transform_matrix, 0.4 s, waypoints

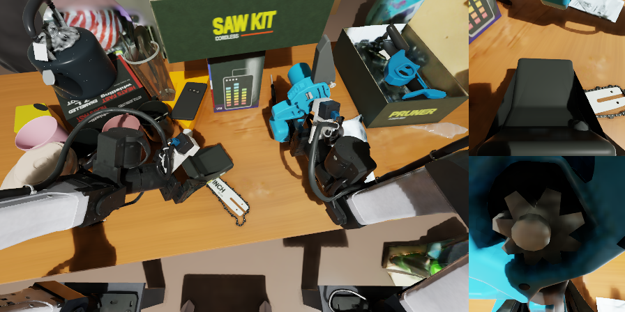R 415 -159 129, 97 24 -7, 24 -97 -5, 39. L 298 102 66, 42 -68 -60, -84 -55 3, 80. Camera 62 -3 556, 49 1 -87, 1 -100 -1
right matrix: 0.078 0.241 0.967 0.415 -0.028 -0.969 0.244 -0.159 0.997 -0.046 -0.069 0.129; gripper: 0.039
left matrix: 0.347 -0.837 0.422 0.298 -0.492 -0.546 -0.678 0.102 0.799 0.027 -0.601 0.066; gripper: 0.080

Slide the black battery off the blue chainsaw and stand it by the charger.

right matrix: 0.120 0.345 0.931 0.450 -0.063 -0.933 0.354 -0.130 0.991 -0.101 -0.091 0.103; gripper: 0.000
left matrix: 0.619 -0.347 0.704 0.255 -0.205 -0.937 -0.282 0.197 0.758 0.030 -0.652 0.064; gripper: 0.041
